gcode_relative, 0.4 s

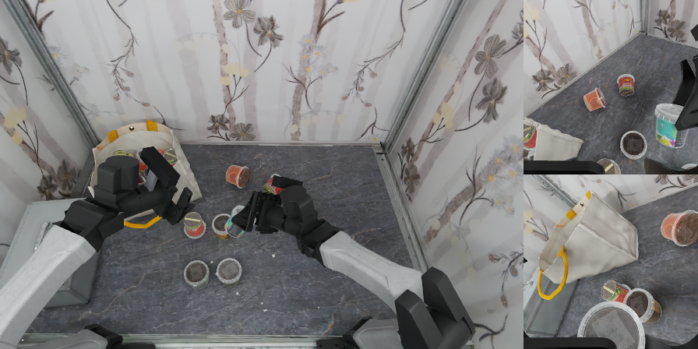R 292 -21 177, 58 71 -39, 36 -66 -66, 65. L 313 131 265, 65 -59 -48, -72 -67 -15, 74. Camera -122 -46 895, 62 -3 -78, -2 -100 2

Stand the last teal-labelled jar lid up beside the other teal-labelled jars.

T1 G91 G1 X-45.4 Y-36.3 Z-46.4 A-18.2 B-10.4 C11.8 S24.9
T2 G91 G1 X0.1 Y0.7 Z1.2 A0.0 B-0.2 C0.4 S74.0
